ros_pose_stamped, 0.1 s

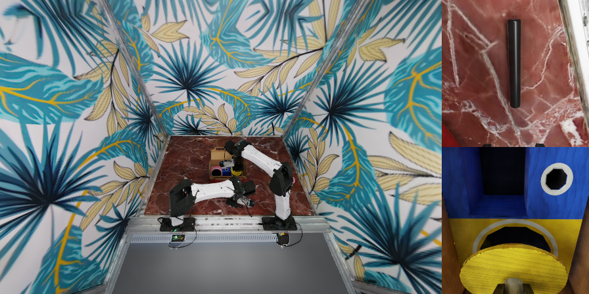R 299 -59 142, 1 -4 -100, 100 0 1, 13. L 115 -25 96, 6 -2 -100, -94 35 -7, 30. Camera -105 62 890, 63 -2 -78, -1 -100 2
right_pose: {position: {x: 0.2990, y: -0.0595, z: 0.1422}, orientation: {x: 0.708, y: 0.706, z: -0.012, w: 0.017}}
right_gripper: {position: 0.0126}
left_pose: {position: {x: 0.1145, y: -0.0252, z: 0.0959}, orientation: {x: -0.571, y: 0.820, z: -0.028, w: 0.020}}
left_gripper: {position: 0.0303}

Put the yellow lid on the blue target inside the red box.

right_pose: {position: {x: 0.3010, y: -0.0681, z: 0.1329}, orientation: {x: 0.706, y: 0.705, z: -0.047, w: 0.052}}
right_gripper: {position: 0.0066}
left_pose: {position: {x: 0.1145, y: -0.0252, z: 0.0959}, orientation: {x: -0.570, y: 0.821, z: -0.029, w: 0.020}}
left_gripper: {position: 0.0301}
